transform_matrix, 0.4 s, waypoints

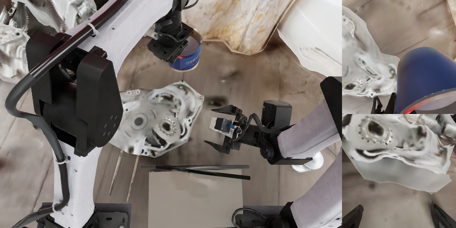R 275 -96 61, 37 79 -49, 92 -25 29, 92. L 422 26 199, 10 -8 -99, 78 -61 12, 10. Camera 62 27 684, 37 0 -93, 1 -100 0
right matrix: -0.104 0.923 0.371 0.275 0.559 -0.254 0.789 -0.096 0.822 0.290 -0.490 0.061; gripper: 0.092
left matrix: 0.613 0.784 0.097 0.422 0.790 -0.608 -0.079 0.026 -0.003 0.125 -0.992 0.199; gripper: 0.010

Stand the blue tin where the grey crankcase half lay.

right matrix: -0.104 0.923 0.370 0.274 0.558 -0.253 0.790 -0.096 0.823 0.288 -0.489 0.061
left matrix: 0.612 0.786 0.082 0.412 0.791 -0.609 -0.059 -0.088 0.003 0.102 -0.995 0.122; gripper: 0.000
